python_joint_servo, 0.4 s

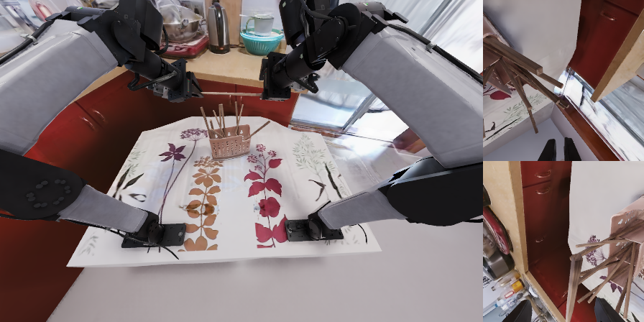R joints 30 85 101 -57 6 108, 352 -91 351, 69 29 -67, -69 -3 -73, 52. L joints -17 89 100 -59 20 -103, 371 114 321, 51 -50 -70, 80 -2 60, 9. Camera -74 -2 563, 58 -4 -82, -4 -100 3
right.servo_j([0.519, 1.483, 1.763, -1.001, 0.100, 1.888])
right.gripper.move(0.052)
left.servo_j([-0.289, 1.545, 1.742, -1.022, 0.349, -1.797])
left.gripper.move(0.009)

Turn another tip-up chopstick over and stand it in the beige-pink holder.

right.servo_j([0.499, 1.511, 1.743, -0.925, 0.080, 1.893])
left.servo_j([-0.289, 1.513, 1.747, -0.984, 0.331, -1.807])
left.gripper.move(0.000)
